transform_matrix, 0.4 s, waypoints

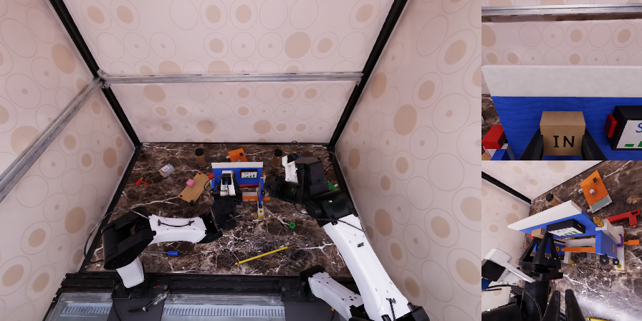R 253 -149 309, 56 58 -59, 10 -75 -65, 4. L 336 -10 235, 100 3 0, 3 -100 0, 36. Camera -121 -72 885, 64 2 -77, 2 -100 -1
right matrix: 0.822 0.097 0.561 0.253 -0.308 -0.753 0.582 -0.149 0.478 -0.651 -0.589 0.309; gripper: 0.004
left matrix: -0.001 0.034 0.999 0.336 -0.004 -0.999 0.034 -0.010 1.000 -0.004 0.001 0.235; gripper: 0.036

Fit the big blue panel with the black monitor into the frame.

right gripper: 0.003
left matrix: -0.002 0.029 1.000 0.337 -0.009 -1.000 0.029 -0.010 1.000 -0.009 0.002 0.221; gripper: 0.000
